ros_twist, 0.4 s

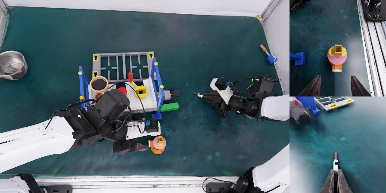R 335 -250 13, 47 72 -50, 84 -54 0, 8. L 156 -9 85, -4 -72 -69, -100 3 3, 46. Camera -14 21 724, 44 -5 -90, -2 -100 5

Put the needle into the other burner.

right_twist: {linear: {x: 0.019, y: 0.088, z: 0.158}, angular: {x: -0.40, y: 0.00, z: 0.33}}
right_gripper: {position: 0.000}
left_twist: {linear: {x: 0.046, y: 0.117, z: 0.189}, angular: {x: -0.29, y: -0.03, z: -0.28}}
left_gripper: {position: 0.050}
